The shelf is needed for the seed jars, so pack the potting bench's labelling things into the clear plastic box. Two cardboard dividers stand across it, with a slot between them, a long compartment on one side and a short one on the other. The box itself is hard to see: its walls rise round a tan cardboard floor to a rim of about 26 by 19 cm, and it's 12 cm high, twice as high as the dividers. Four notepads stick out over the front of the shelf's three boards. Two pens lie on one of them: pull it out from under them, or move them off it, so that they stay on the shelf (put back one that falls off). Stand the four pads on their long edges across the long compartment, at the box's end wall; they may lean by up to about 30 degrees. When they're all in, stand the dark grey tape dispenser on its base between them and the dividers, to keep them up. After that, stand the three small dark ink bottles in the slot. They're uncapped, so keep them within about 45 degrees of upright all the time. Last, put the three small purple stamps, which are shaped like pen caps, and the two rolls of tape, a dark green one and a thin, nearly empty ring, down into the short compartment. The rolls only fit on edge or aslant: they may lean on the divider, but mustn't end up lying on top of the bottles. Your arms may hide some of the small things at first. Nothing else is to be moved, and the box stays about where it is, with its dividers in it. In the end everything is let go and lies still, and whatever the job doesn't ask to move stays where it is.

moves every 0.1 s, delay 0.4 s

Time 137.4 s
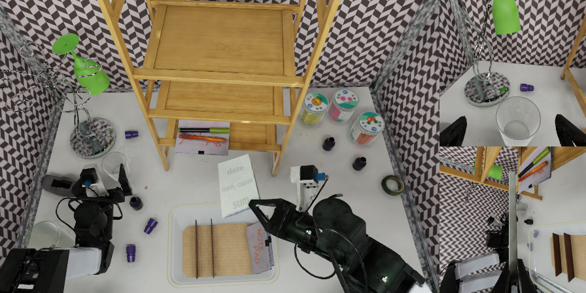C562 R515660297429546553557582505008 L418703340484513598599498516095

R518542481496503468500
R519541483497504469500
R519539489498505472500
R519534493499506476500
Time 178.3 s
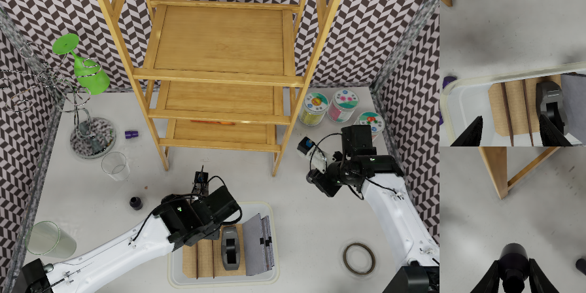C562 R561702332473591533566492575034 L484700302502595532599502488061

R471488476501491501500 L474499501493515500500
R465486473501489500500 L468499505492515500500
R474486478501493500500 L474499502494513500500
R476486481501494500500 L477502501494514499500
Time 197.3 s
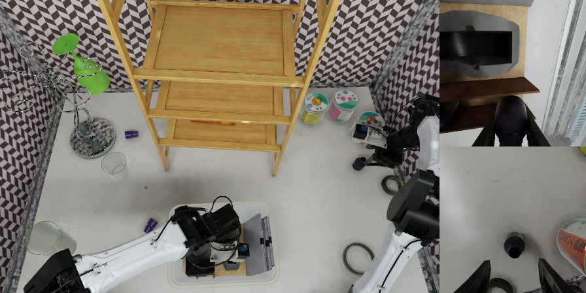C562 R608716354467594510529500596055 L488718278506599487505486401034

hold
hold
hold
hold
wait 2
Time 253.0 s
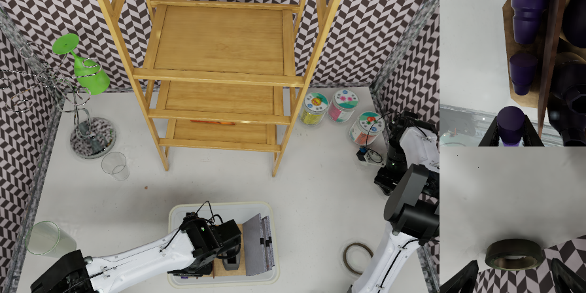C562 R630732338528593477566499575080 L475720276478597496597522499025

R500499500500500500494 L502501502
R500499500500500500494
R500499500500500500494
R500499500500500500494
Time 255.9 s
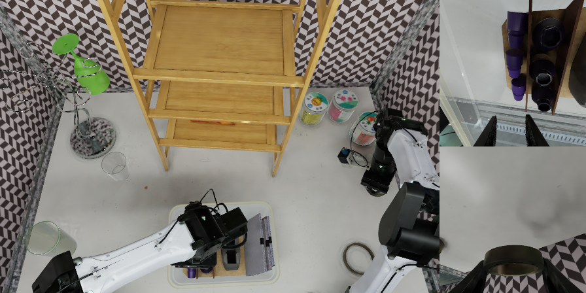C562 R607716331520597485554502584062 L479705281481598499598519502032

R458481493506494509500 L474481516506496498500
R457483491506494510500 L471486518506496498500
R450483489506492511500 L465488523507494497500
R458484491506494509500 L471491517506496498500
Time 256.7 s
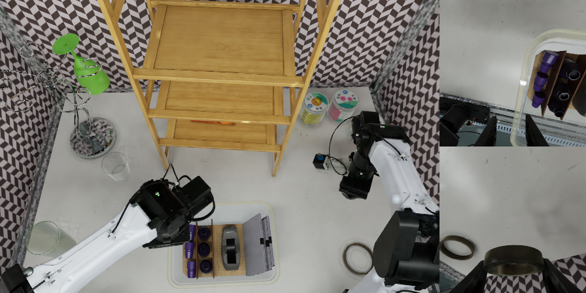C562 R585709326510599494539501592062 L462696292483599504597516519032

R458485489505495510500 L477499521509498497510
R457485488505495511500 L476501521509498496510
R450483486505493512500 L471502524509497496505
R459485488505495511500 L477499520509498497500
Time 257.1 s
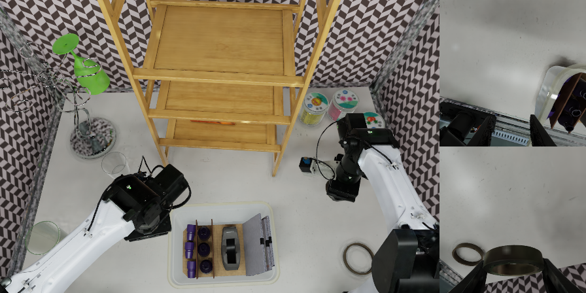C562 R574705324504600498532500595062 L452696297484598507596513526041

R459485488505496511500 L482499519509500497510
R457486487505495511500 L483500518508500497510
R450484486505493512500 L480500519508498497506
R459486490505495511500 L486499516507499497500
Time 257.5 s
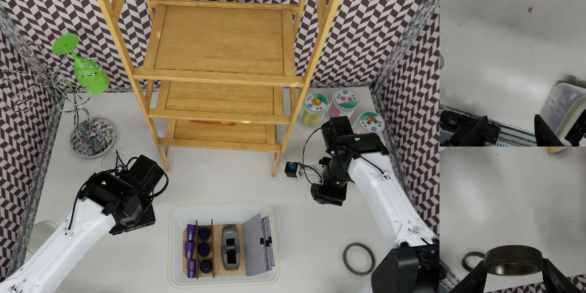C562 R563701321497600502524499597062 L443697302486598511594510532050

R460486491505496512500 L495498510506501497500
R457486490505496512500 L501497506505502498500
R449485488506493513500 L502497504505502498500
R458486490506495512500 L502497503504501498500
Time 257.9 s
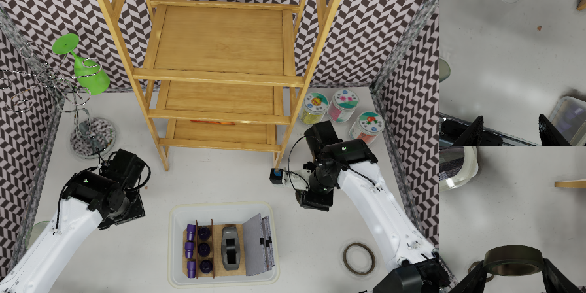C562 R551698317491600504516497599062 L437698306486598515593508536060

R459487491506496513500 L501497503504501498500
R456488491506495513500 L501497503503501498500
R448488489506493514500 L501499502
R457488492505495513500
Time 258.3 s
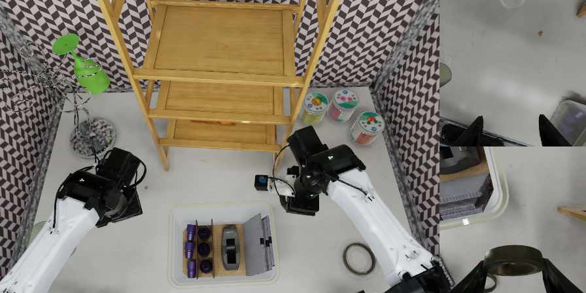C562 R542696314486599506510496599062 L436698307487598516594507535060

R458490492505496514500
R455491492506495514500
R447492488506493515500
R455491491506494514500
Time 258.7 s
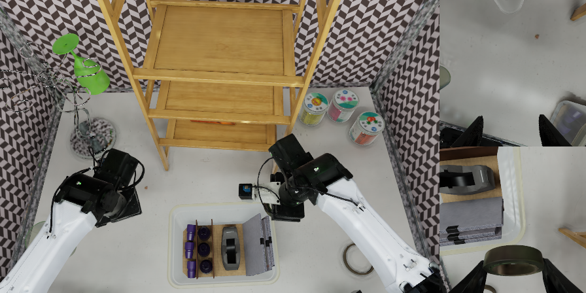C562 R529695310478597507502493600062 L437697307488597519594505534060

R456493493506495515500
R453494493506495515500
R446495490506493516500
R454493493505494515500
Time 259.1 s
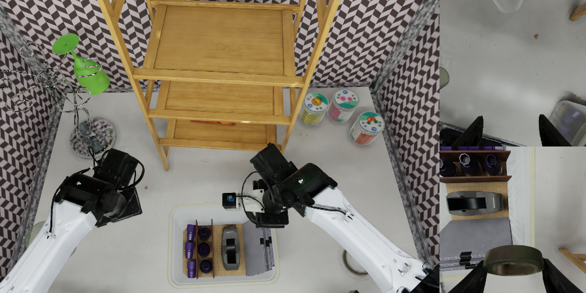C562 R518696306471595508495490599062 L437697307489597519594504534060

R454497495504495515500
R452501495504494515500
R444505491504492515500
R454502492503494514500
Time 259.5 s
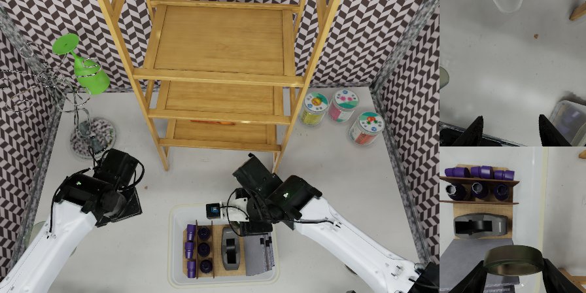C562 R508696302464593510489485598062 L437697307489597519594504534060

R454502494504495515500
R455502496504495515500
R452504494504494515500
R457503495503494513500
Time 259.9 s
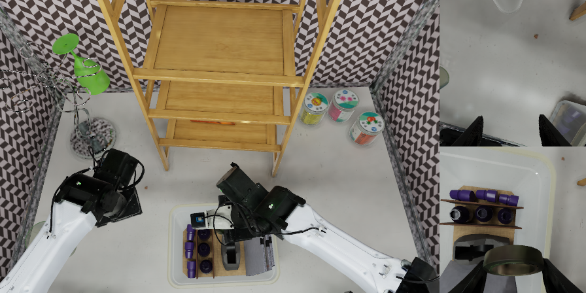C562 R497700300457590510484481597062 L437697307489597519594504534060

R463501496503495513500
R468500497502496512500
R471500496502497512500
R473500495501497511500
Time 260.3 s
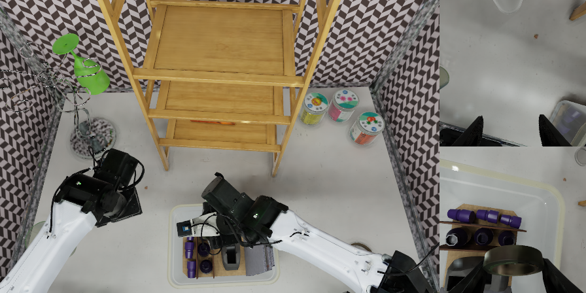C562 R488704298451587511480477595062 L437697307489597519594504534060

R476499495501497510500
R477497495501497510500
R478497495500497509500
R478498494500497509500
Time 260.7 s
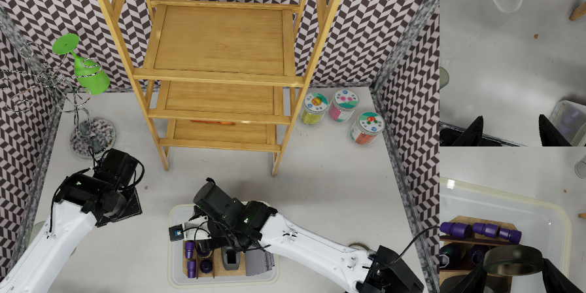C562 R483707298448584512479474594062 L437697307489597519594504534060

R479498494500497509500
R482496495500497509500
R484494495500497508500
R485493495500498508500
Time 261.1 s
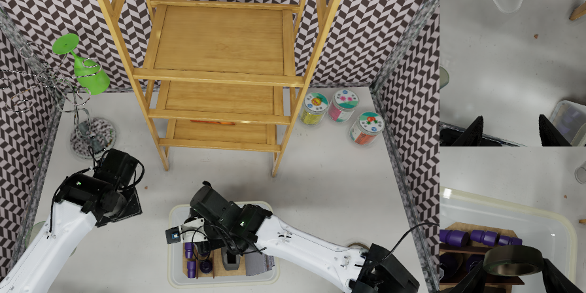C562 R480709297446583512479473594062 L437697307489597519594504534060

R486493495499498507500
R487493495499498507500
R487493495499498507500
R489494496499498506500
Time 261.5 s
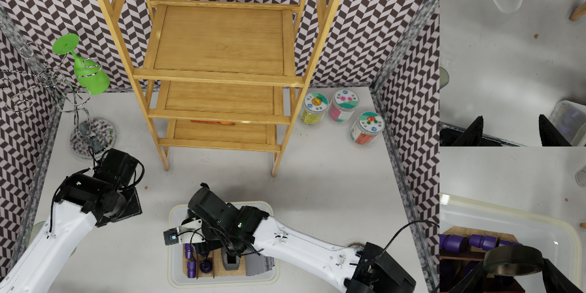C562 R479709297444582512478472593062 L437697307489597519594504534060

R492496497500499504500
R496497498
R498499499
hold
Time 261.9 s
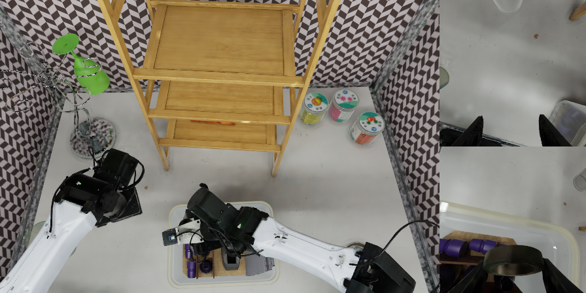C562 R477708296441580511478471593062 L437697307489597519594504534060

hold
hold
hold
hold
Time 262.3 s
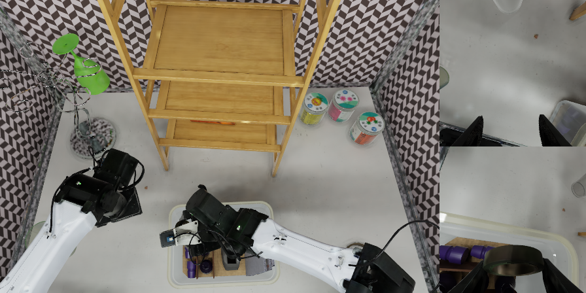C562 R475708296439579511479471593062 L437697307489597519594504534060

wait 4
R501506500500499500500
R501512499
R501511499
R499510500
R497509502
R497510502
R497508501
R497506502
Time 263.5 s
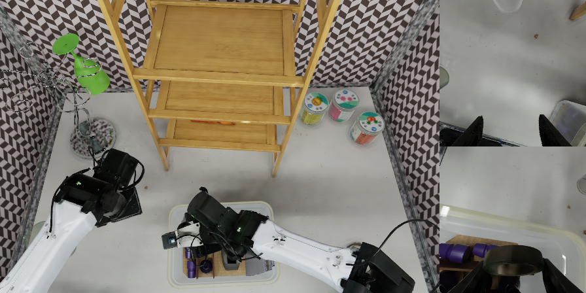C562 R477711295440580510478472594062 L437697307489597519594504534060

R496506502
R496508502
R497510502
R497507501
